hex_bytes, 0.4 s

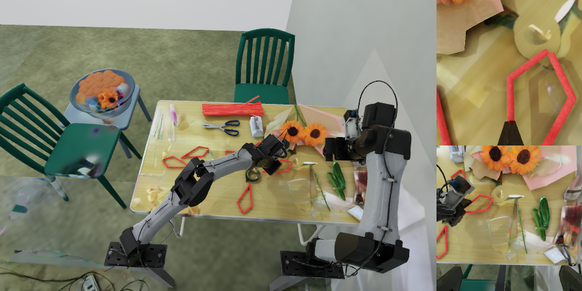R 378 668 438, 1 89 46, 100 0 -4, 92. L 232 950 564, 47 82 34, 60 -1 -80, 2. Camera 985, 0 82 57, 100 1 0

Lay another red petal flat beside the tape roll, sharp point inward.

8008008008008008000007B27F588A7797F88B2FFF
